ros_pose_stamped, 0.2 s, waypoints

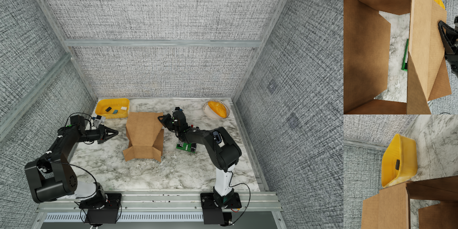R 428 16 158, 64 71 -29, 1 -39 -92, 3. L 301 252 189, 40 -80 -45, 4 -48 88, 8. Camera -125 -52 873, 63 -1 -78, 0 -100 0
right_pose: {position: {x: 0.4276, y: 0.0157, z: 0.1584}, orientation: {x: -0.783, y: 0.186, z: -0.285, w: 0.522}}
right_gripper: {position: 0.0026}
left_pose: {position: {x: 0.3013, y: 0.2519, z: 0.1890}, orientation: {x: 0.843, y: 0.122, z: 0.166, w: 0.497}}
left_gripper: {position: 0.0083}

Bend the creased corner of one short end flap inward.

right_pose: {position: {x: 0.4262, y: 0.0144, z: 0.1554}, orientation: {x: -0.786, y: 0.186, z: -0.281, w: 0.518}}
right_gripper: {position: 0.0000}
left_pose: {position: {x: 0.2525, y: 0.2449, z: 0.1743}, orientation: {x: 0.859, y: 0.119, z: 0.109, w: 0.486}}
left_gripper: {position: 0.0000}
